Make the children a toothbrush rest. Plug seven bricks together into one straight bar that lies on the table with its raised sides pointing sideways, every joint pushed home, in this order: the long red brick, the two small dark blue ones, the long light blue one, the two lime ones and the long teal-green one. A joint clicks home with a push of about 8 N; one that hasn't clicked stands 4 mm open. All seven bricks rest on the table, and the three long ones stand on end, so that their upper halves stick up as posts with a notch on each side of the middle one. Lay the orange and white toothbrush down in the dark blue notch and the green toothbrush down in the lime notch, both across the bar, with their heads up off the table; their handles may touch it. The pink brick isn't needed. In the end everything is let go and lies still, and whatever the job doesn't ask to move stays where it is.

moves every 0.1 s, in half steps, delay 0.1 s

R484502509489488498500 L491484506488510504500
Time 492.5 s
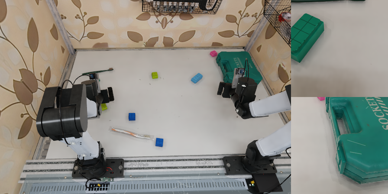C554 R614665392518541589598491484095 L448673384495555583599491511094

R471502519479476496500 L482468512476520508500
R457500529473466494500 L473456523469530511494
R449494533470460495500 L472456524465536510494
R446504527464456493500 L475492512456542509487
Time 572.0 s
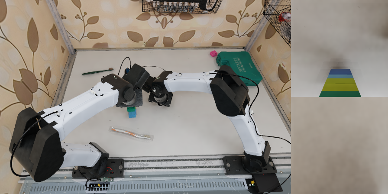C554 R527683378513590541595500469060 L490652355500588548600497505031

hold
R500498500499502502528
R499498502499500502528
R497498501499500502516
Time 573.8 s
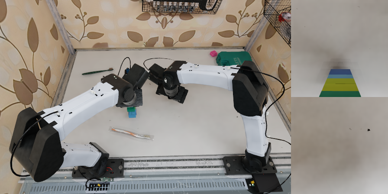C554 R541670375520591537589499455087 L490652355500588548600497505031

R574484501505518503500
R584482500507520504500
R564478504508518506500
R567480508508518506500
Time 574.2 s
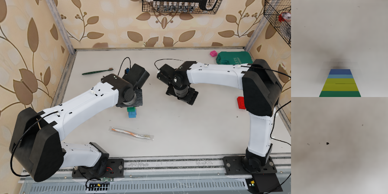C554 R554670374525591533585497447087 L490652355500588548600497505031

R572484507507518504500
R588486501505520503500
R568484502507516504500
R567484504508516503500
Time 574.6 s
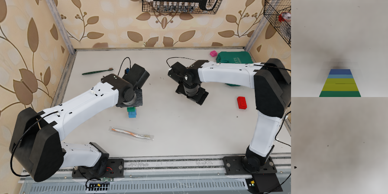C554 R566670374528591531579497439087 L490652355500588548600497505031

R570488503508518503500
R581492501506520502500
R571490502506516502500
R558492503508514503500
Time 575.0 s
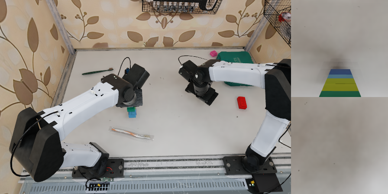C554 R575670374530591529574497433087 L490652355500588548600497505031

R547498502508510503500
R542504502506508502500
R539504502506508502500
R534500503506506502500
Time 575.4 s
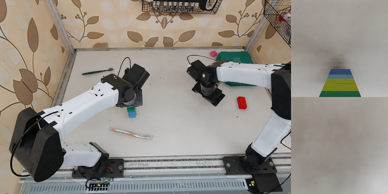C554 R584671374532591527568498426087 L490652355500588548600497505031

R527496503506504502500
R522494503506502502500
R521496502506502502500
R522496500504502501500
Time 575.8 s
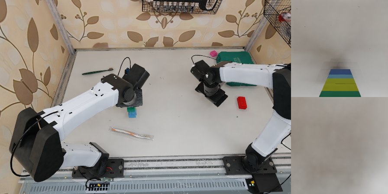C554 R588672374532591526565499424087 L490652355500588548600497505031

R523496501504502501500
R519494501
R513494499
R508492498
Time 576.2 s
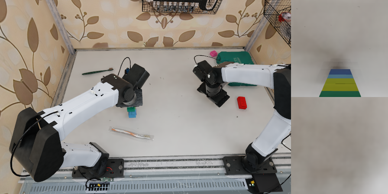C554 R590673374533591526563499423087 L490652355500588548600497505031

R506490499
R506490499
R506490499
R506492499
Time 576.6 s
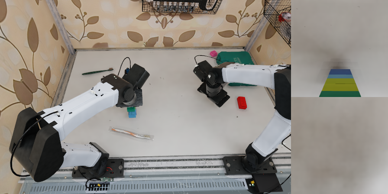C554 R590673374532591526564500423087 L490652355500588548600497505031

R504496501
R504500501
hold
hold
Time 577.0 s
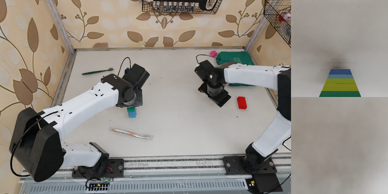C554 R591672374532591528564501423087 L490652355500588548600497505031

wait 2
L512470508499506502490
L523440515499514502490
L548434532499520502490
L568446545499524502490
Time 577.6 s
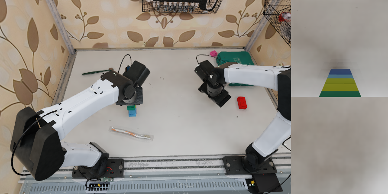C554 R591672374532591528564501423087 L491647356501588548600497503031

L571476542494524506490
L573492541494524506490
L576492545495524504490
L581492549499522502490
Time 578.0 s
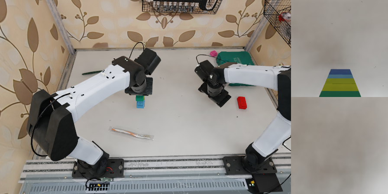C554 R591672374532591528564501423087 L501643363505589546600499492031

L586494552500524500490
L586498552500524500490
L581498551500522500490
L564496540501516498490
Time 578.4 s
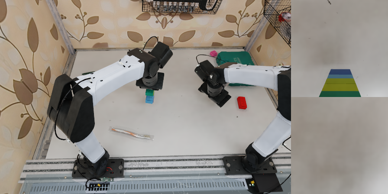C554 R591672374532591528564501423087 L511643369508590543599500483031

L553506533501516498490
L543514526501514498490
L542518528503514499490
L542516528504512498490
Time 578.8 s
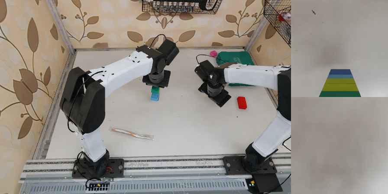C554 R591672374532591528564501423087 L519645374510591541597500476031

L540510527504510498490
L538504525505510496490
L537504524503508495490
L533506522503508495490
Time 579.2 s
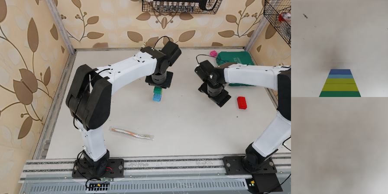C554 R591672374532591528564501423087 L522648376511591540596501472031

L533506522503508495490
L533506522505508496490
L530502520504506498490
L527498518505506496490
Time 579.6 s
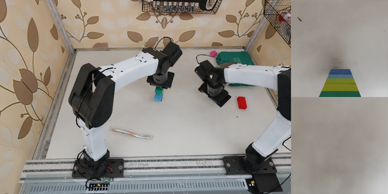C554 R591672374532591528564501423087 L523650377512591540595501470031

L522496517503504495490
L519496515
L517496514
L517496514
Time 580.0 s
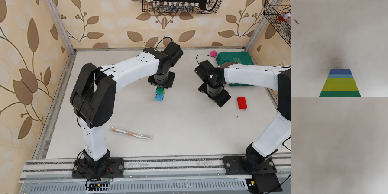C554 R591672374532591528564501423087 L525650377513591540595500469031

L514498512
L509500508
L505500503
hold
